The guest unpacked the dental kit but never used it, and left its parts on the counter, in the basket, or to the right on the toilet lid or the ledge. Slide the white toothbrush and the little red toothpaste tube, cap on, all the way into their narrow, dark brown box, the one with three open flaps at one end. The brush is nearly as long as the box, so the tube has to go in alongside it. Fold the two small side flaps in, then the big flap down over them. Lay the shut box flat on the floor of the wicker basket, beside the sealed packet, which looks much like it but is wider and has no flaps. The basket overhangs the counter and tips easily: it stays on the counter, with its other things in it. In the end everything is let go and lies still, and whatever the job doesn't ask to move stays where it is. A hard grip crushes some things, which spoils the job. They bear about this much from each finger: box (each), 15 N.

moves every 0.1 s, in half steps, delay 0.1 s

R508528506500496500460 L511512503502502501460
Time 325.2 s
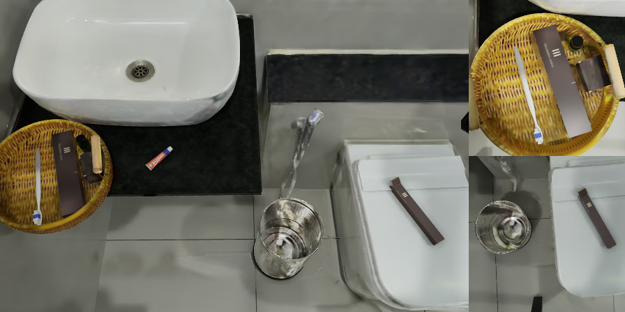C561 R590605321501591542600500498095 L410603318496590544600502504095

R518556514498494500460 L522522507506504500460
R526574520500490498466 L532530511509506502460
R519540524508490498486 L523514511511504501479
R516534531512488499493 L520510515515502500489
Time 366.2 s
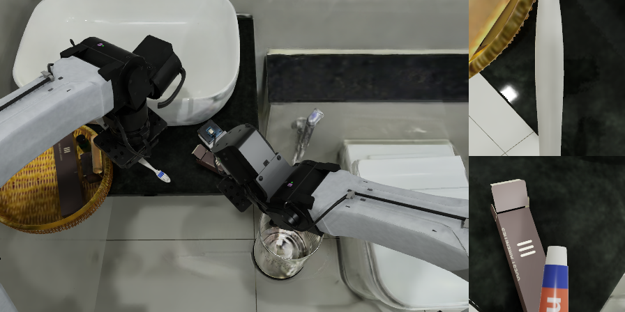C561 R504655332476576560570471566016 L458651332483598506560505580010

R593460483513460455500 L549536512509476502500
R593460485513460455500 L538538511509478502500
R591460483513460453500 L530542511507480502500
R590462481513460453500 L521544509507486502500
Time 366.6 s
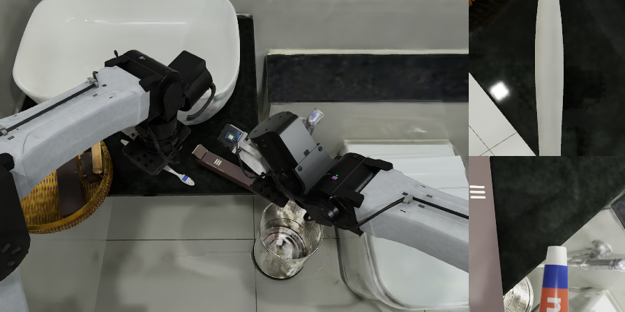C561 R517648333481576562550454573016 L466657332482598506553505585010

R588464482513460453500 L517546508505490503500
R590466481513460453500 L510546506505494503500
R590466479510460452500 L504550501503496503500
R588468480510458452500 L499556496
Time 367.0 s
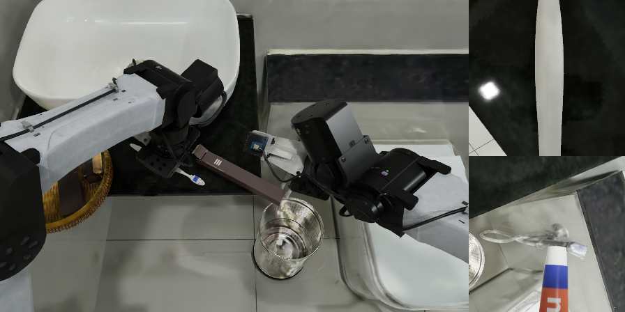C561 R531640333487575565526440575016 L469662334482598508549502587010

R585468478510458452500 L499556496
R585470478511458454500 L499550496
R583470477511458454500 L499544496
R577474478510460456500 L499536496
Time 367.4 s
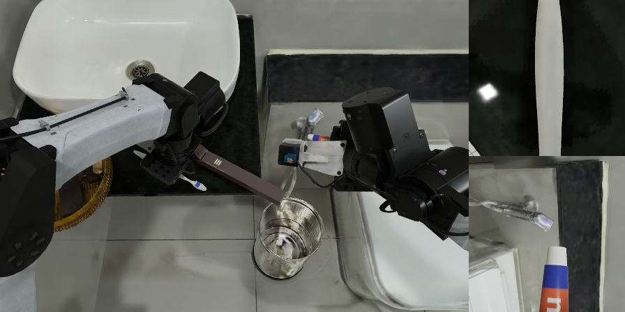C561 R544633334492573568500432573016 L470669334482598508548502587010

R562478478507462461500 L497530495
R550484479504466466500 L496528493
R528492480502472477500 L494524491
R522490482503476481500 L493522489
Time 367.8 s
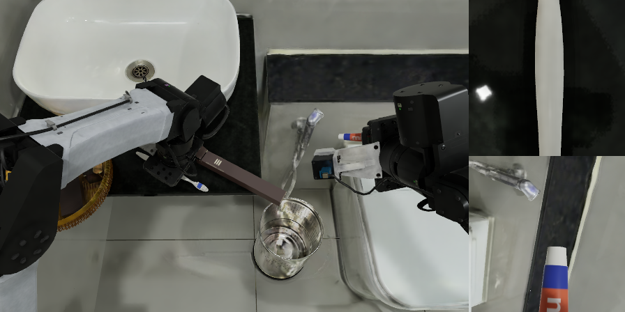C561 R555629333495572570477431569016 L470671335483598509548501588010

R518486483504480484500 L493522489
R521484484505484486500 L491522488497498505500
R519484485504486491500 L491522488497498505500
R517484487504486491500 L491522488497498505500
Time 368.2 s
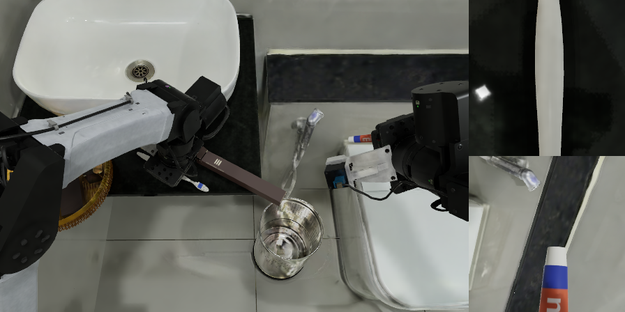C561 R558628332495571570466433566016 L470672335483598509548500588010

R515484488504488493500 L491522488497500505500
R514480488506488492500 L493522487497500505500
R512478489507488494500 L491522488495500505500
R507480488507490496500 L491520490495500505500
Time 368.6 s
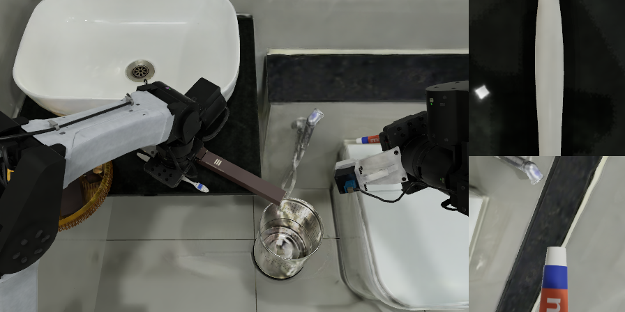C561 R562628332496571570460435564016 L470672335483598509548500588010

R501482489506492499500 L493520489495500505500
R497484488504494501500 L493516489497500505500
R498486490 L494512491
R499486490 L494508493
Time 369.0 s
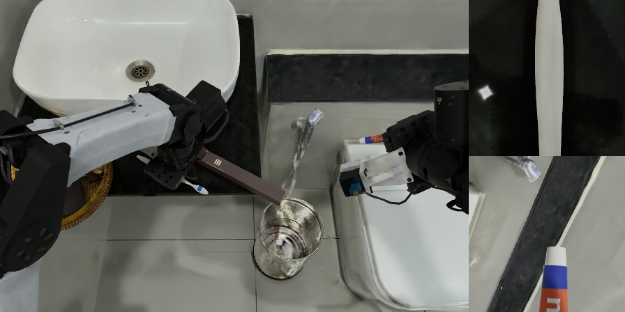C561 R562627332495571570457435563016 L470674334482598508548502588010

R499486490 L497504497
R500488492
R499492494
hold
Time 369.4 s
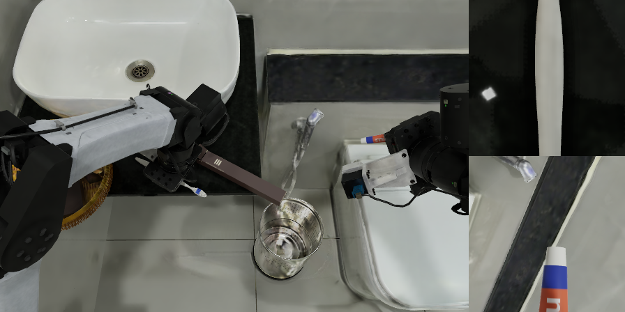C561 R562625331494570571457433561016 L469675333481598507548503588010

hold
hold
hold
hold
L500500500500500500531
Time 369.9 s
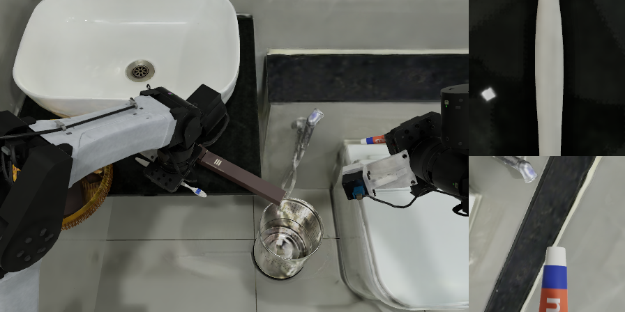C561 R562626331494570571457434561016 L469675333480598507548503588010

L500500500500500500531
L500500500500500500518
hold
hold
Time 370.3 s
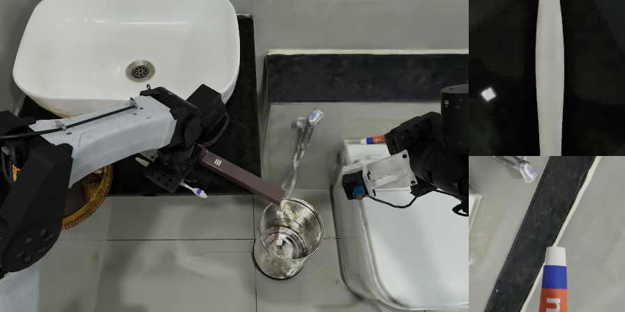C561 R562626331494570571457434561016 L469675333480598507548503588040

hold
L500484500
L500468500
L502452500
L503434503
L515404500
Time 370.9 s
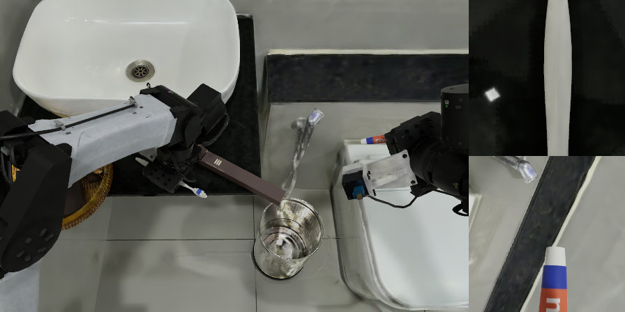C561 R562625331494570571457434561016 L469673333480598506548505588040

L521378495501504496500
L544380487498514492500
L558394477493522487500
L550428471489522488500
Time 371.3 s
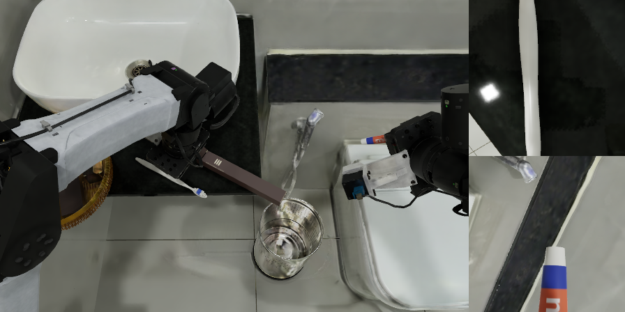C561 R562625331494570571457434561016 L474661334481598508551502586040

L558446467484528487500
L564458467482534486500
L558468475484530487500
L563474474482532488500
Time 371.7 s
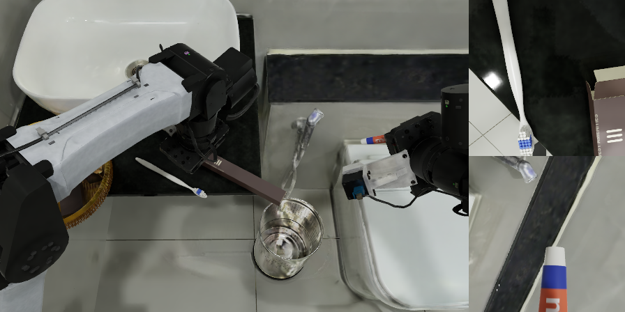C561 R562625331494570571457434561016 L484652332488599508562501579040

L569476470480534486500
L558476477482528488500
L536482479484560494500
L510488481485590500500
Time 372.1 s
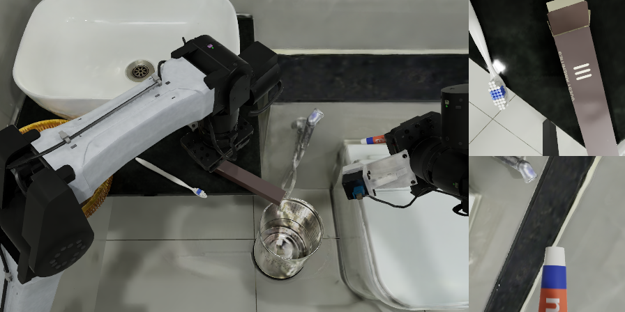C561 R562625331494570571457434561016 L494649329495600503575502566040

L500492485486618503500
L502492491488632503500
L503492495490638502500
L505492497490642502500
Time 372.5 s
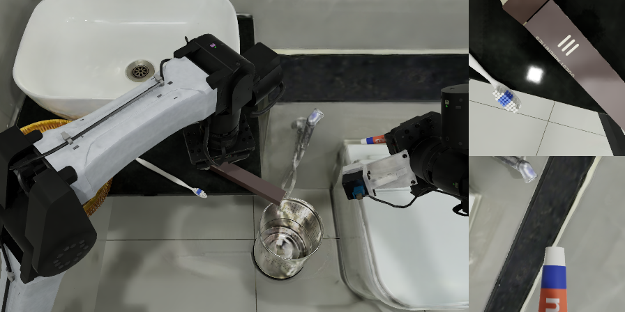C561 R562625331494570571457434561016 L493649328492600502599508515040

L506492499490644502500
L506492499490646502500
L506492500490646501500
L507492502492646500500
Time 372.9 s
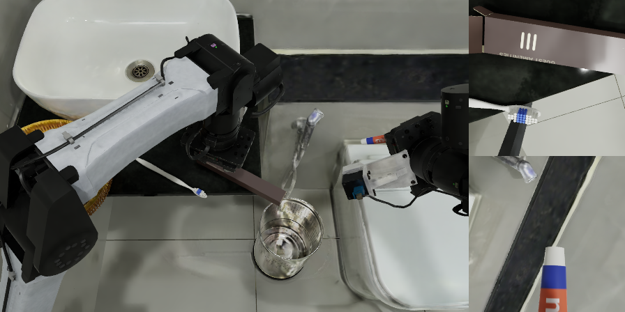C561 R562625331494570571457434561016 L492649327490599503590510457040

L509490502492646500500
L509490504492646500500
L509490504492646500500
L509490504492646500500
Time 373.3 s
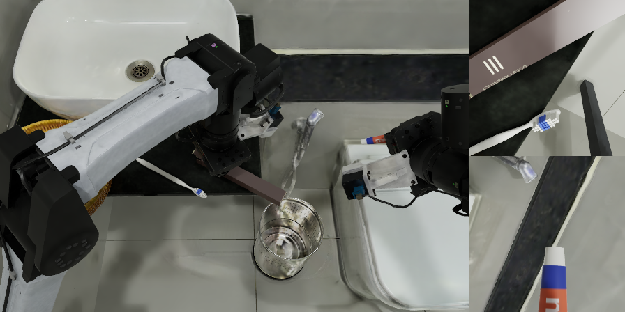C561 R562625331494570571457434561016 L492649328490599505542509410040

L523496509493618487500
L539502515492590475500
L552506520489568464500
L564508523487556456500
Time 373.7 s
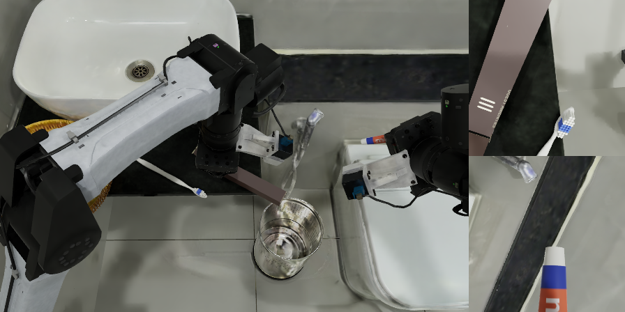C561 R562625331494570571457434561016 L495650329496600504485503401040

L551500520489536464500
L550496518491532463500
L549492514491530463500
L551494514489528464500
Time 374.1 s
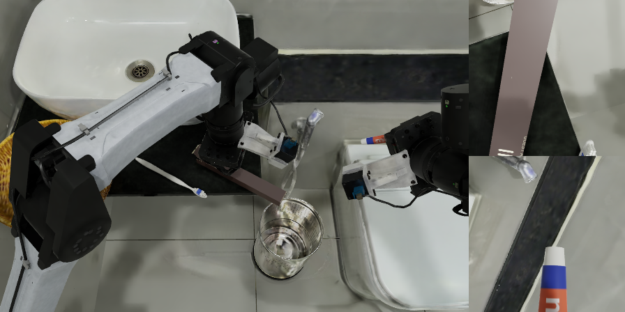C561 R562625331494570571457434561016 L499653331506600499471501404040

L541492514492520469500
L536492512491518473500
L533490506491518473500
L533488508491518473500
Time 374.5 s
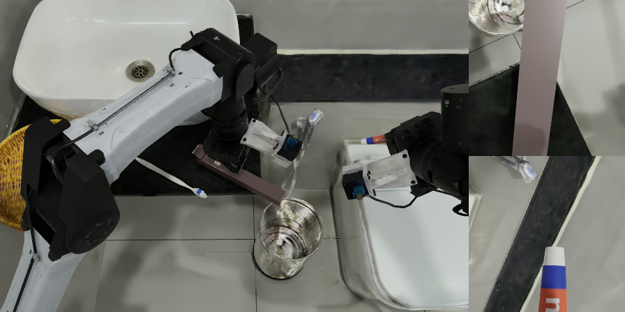C561 R562625331494570571457434561016 L503654333515599495462501408040

L528492505489516474500
L528492505489516474500
L526490504490514478500
L521486501493510481500
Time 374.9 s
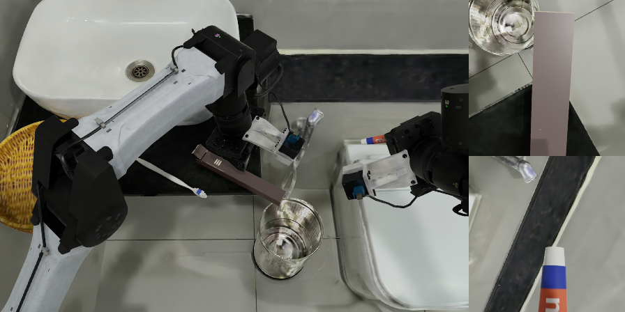C561 R562625331494570571457434561016 L506655334521597491456501410040

L516484498494506483500
L512482497494504485500
L510484498495504487500
L510484498495502487500
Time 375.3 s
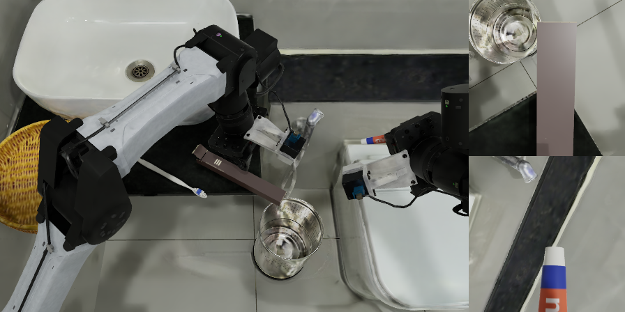C561 R562625331494570571457434561016 L507655335523597489453501412040

L508486500495502489500
L506488500498502492500
L506490500
hold
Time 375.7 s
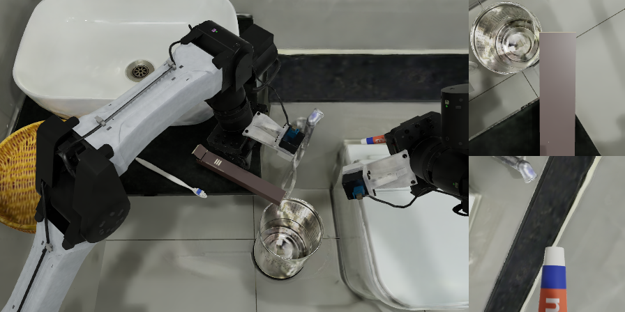C561 R562625331494570571457434561016 L508654335528595487453502412040

hold
hold
L500504500
L500504500
hold
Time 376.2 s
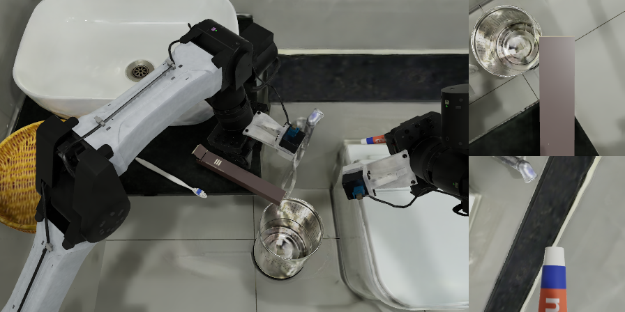C561 R562625331494570571457434561016 L509653335528595487452502412040

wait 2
L492530500504500509500
L485556500511500518500
L477576500514498523500
L481564507520498522500
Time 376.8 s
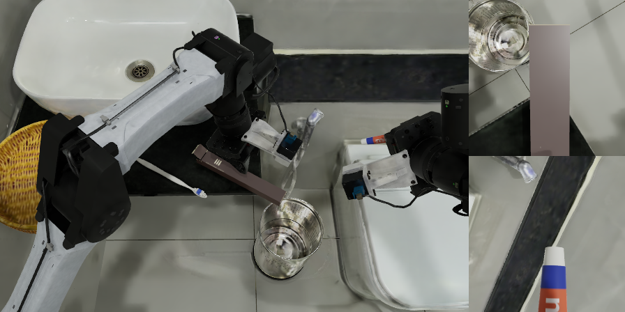C561 R562625331494570571457434561016 L506660333522596485452498412040

L494532516524498513500
L500512523524498506500
L500504523519498501500
L498504517516498500500
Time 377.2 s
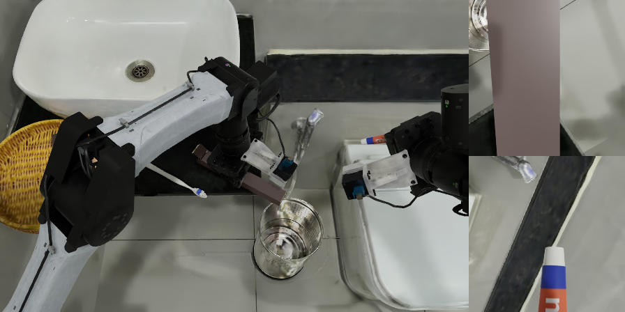C561 R562625331494570571457434561016 L504670333514598489451497413040

L495504512513498503500
L491508506509498504500
L490512502505498505500
L487516497503498505500
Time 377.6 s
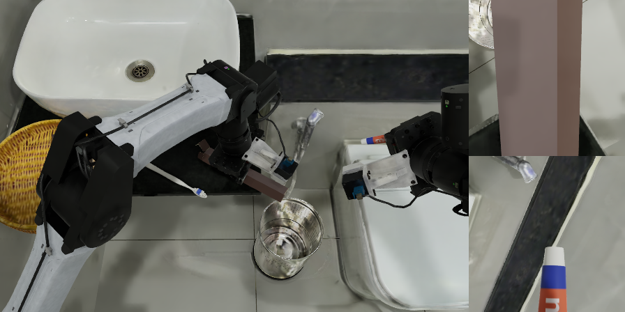C561 R562625331494570571457434561016 L505671335516599494451503413040

L484518496501498506500
L486518495501498506500
L493506504505498503500
L495502505505498503500
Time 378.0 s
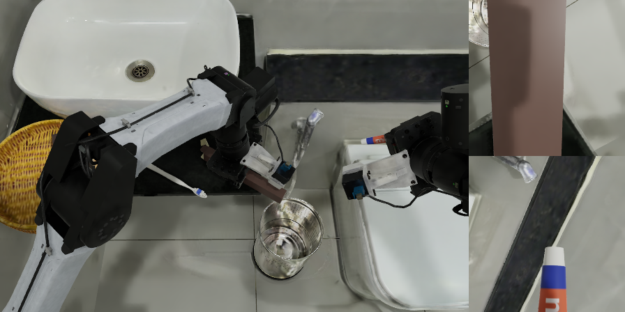C561 R562625331494570571457434561016 L504674334514599493451501413040

L495502503505498503500
L495500503
L495500503
L495500503
L497500503
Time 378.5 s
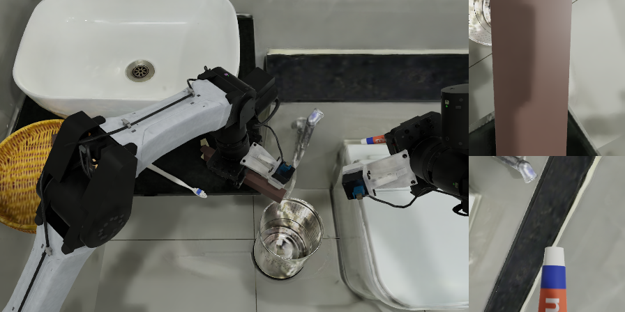C561 R562625331494570571457434561016 L504675335514599494451501413040

L499496502
L500494502
L500492500
L502492500
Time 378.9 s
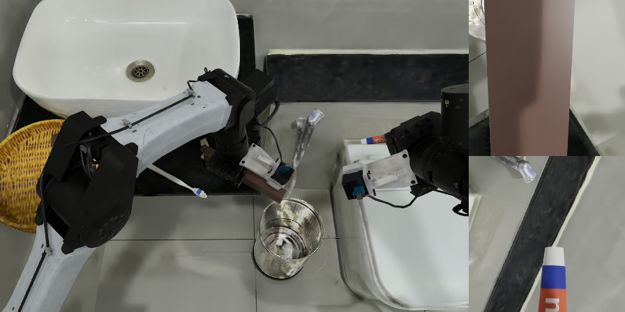C561 R562625331494570571457434561016 L503676335513599494452501412040

L502490500
L502490500
L505488503501502498495
L505484505501502498495
L508480506501504498495
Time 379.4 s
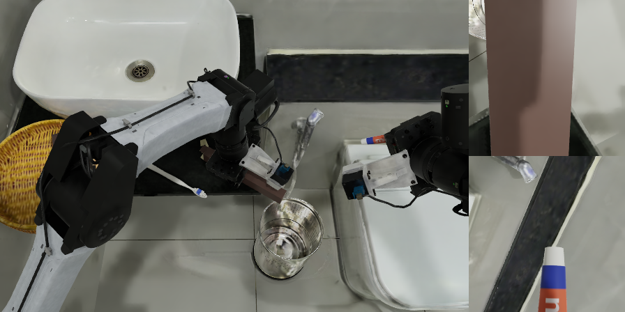C561 R562625331494570571457434561016 L503676335512599495452501412037

L508476508501506498495
L508478508501506498495
L505484505500506500495
L502494501498506500495
